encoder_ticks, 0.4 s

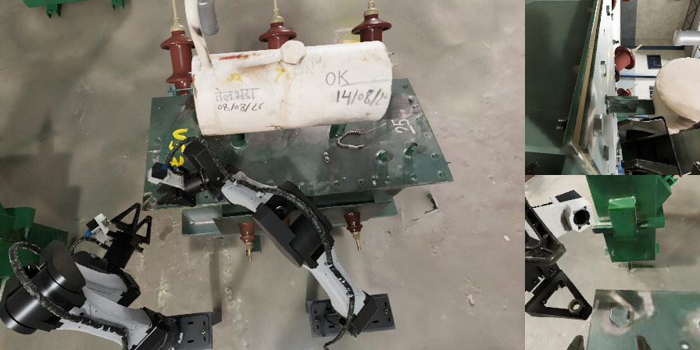R joints 41 134 90 9 -52 -19, 343 238 33, -14 92 -36, 98 8 -17, 33. L joints 41 115 10 89 66 -76, 300 290 25, 90 -43 -10, 9 -5 99, 92. Camera 58 -22 803, 38 -2 -92, -10 -100 -1
2511,3575,3070,2147,1455,1833,33,2517,3354,2165,3064,2799,1189,92

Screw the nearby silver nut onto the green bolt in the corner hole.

2511,3575,3072,2146,1455,1833,34,2517,3351,2163,3040,2799,1188,93
